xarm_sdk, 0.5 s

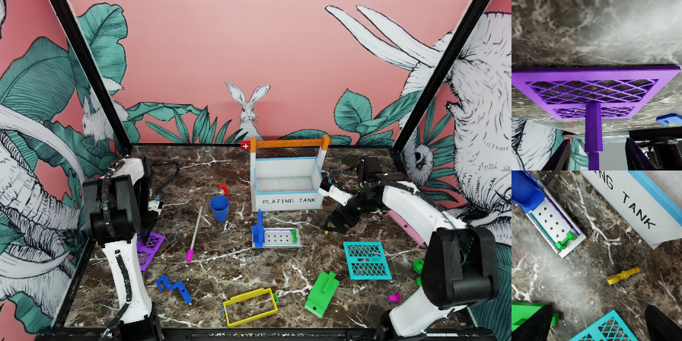R 321 -204 123, 16 40 -90, 77 -63 -14, 88. L 290 408 54, -52 15 -84, -32 -95 3, 49. Camera -136 48 887, 64 -1 -76, 0 -100 1
right.set_servo_cartesian([320.8, -203.6, 122.9, -171.2, -23.9, 47.2])
right.set_gripper_position(801)
left.set_servo_cartesian([290.0, 407.5, 54.3, 178.0, 32.5, -19.7])
left.set_gripper_position(448)

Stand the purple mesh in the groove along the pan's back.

right.set_gripper_position(807)
left.set_servo_cartesian([285.6, 412.9, 40.7, 179.9, 30.3, -19.6])
left.set_gripper_position(459)
